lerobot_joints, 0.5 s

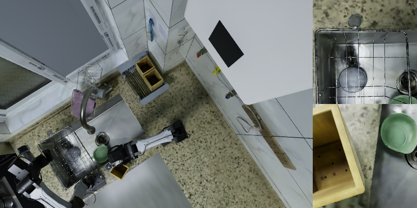R joints 78 80 70 -52 -9 -18, 41 27 182, -7 48 -87, 99 14 0, 40. L joints 12 77 97 -83 7 11, 280 349 300, 47 -2 -88, -2 -100 2, 95. Camera 64 -240 1510, 9 -6 -99, -54 -84 0
{"right_j1.pos": 78.5, "right_j2.pos": 79.7, "right_j3.pos": 70.0, "right_j4.pos": -52.5, "right_j5.pos": -9.2, "right_j6.pos": -17.5, "right_grip.pos": 42, "left_j1.pos": 12.4, "left_j2.pos": 77.1, "left_j3.pos": 96.9, "left_j4.pos": -82.8, "left_j5.pos": 7.1, "left_j6.pos": 11.1, "left_grip.pos": 100}

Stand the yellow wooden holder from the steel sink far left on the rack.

{"right_j1.pos": 91.7, "right_j2.pos": 83.6, "right_j3.pos": 72.9, "right_j4.pos": -52.5, "right_j5.pos": -10.1, "right_j6.pos": -19.3, "right_grip.pos": 42, "left_j1.pos": 12.4, "left_j2.pos": 77.1, "left_j3.pos": 96.9, "left_j4.pos": -82.8, "left_j5.pos": 7.1, "left_j6.pos": 11.1, "left_grip.pos": 100}
